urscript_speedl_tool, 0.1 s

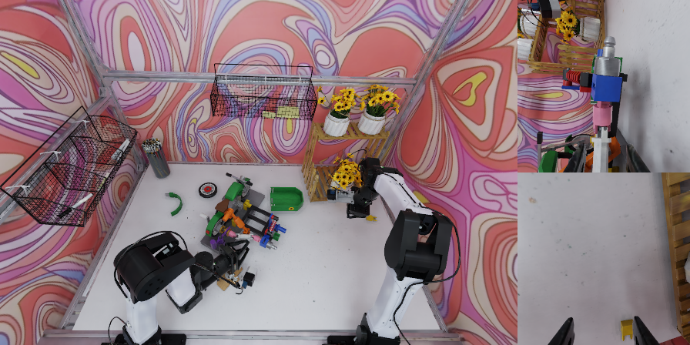R 366 718 503, -6 98 18, 25 -16 96, 45. L -28 747 366, 72 16 68, -2 98 -21, 31. Camera 818, 2 72 70, 100 -2 0

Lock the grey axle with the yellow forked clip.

speedl(in_tool([-0.096, 0.093, 0.033, 0.06, -0.41, -0.06]), a=5) # right
rq_move(130) # right
speedl(in_tool([0.000, 0.000, 0.000, 0.00, 0.00, 0.00]), a=5) # left
rq_move(170) # left
